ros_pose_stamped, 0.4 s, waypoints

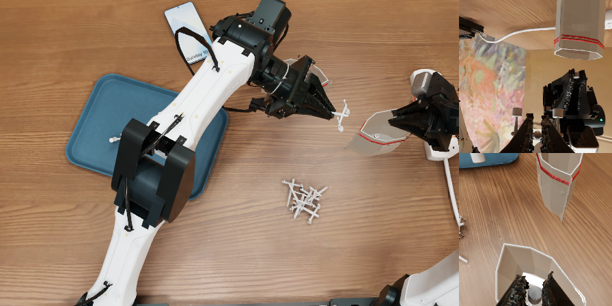R 346 -282 148, 32 72 -62, 90 -44 -5, 8. L 346 -141 186, -39 -83 -41, 91 -41 -2, 4. Camera 30 40 900, 32 -1 -95, -3 -100 0
right_pose: {position: {x: 0.3456, y: -0.2819, z: 0.1479}, orientation: {x: -0.769, y: -0.469, z: -0.358, w: 0.248}}
right_gripper: {position: 0.0079}
left_pose: {position: {x: 0.3463, y: -0.1413, z: 0.1858}, orientation: {x: 0.702, y: 0.459, z: -0.463, w: 0.286}}
left_gripper: {position: 0.0039}

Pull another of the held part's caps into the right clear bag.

right_pose: {position: {x: 0.3517, y: -0.2907, z: 0.1473}, orientation: {x: -0.758, y: -0.477, z: -0.375, w: 0.241}}
right_gripper: {position: 0.0276}
left_pose: {position: {x: 0.3465, y: -0.1415, z: 0.1848}, orientation: {x: 0.702, y: 0.460, z: -0.464, w: 0.285}}
left_gripper: {position: 0.0000}
